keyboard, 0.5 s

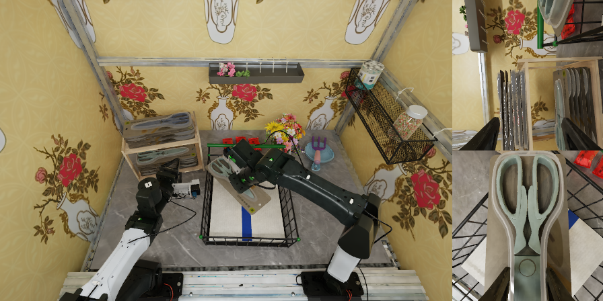R 42 665 412, -27 89 37, 79 -1 62, 38. L -176 654 459, 26 17 95, -3 99 -17, 67. Camera 884, 0 77 64, 100 0 0

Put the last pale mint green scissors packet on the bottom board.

R> a2 r20 w4 q5 x38 L> d53 r21 s34 i6 e10 l2
